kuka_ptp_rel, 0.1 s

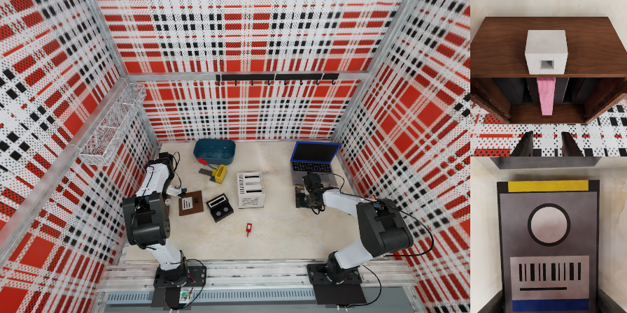R joints 11 89 42 -22 7 15, 306 -264 15, 36 -4 -93, -9 -100 0, 70. L joints 11 97 74 -65 -31 94, 289 443 122, -5 50 -86, -99 -12 -1, 24. Camera -138 87 896, 65 -1 -76, -1 -100 0

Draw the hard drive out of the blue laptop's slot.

R: PTP_REL {A1 -0.08, A2 0.10, A3 0.16, A4 -0.26, A5 -0.17, A6 -0.27}
R: GRIP(90.8)
L: GRIP(22.6)
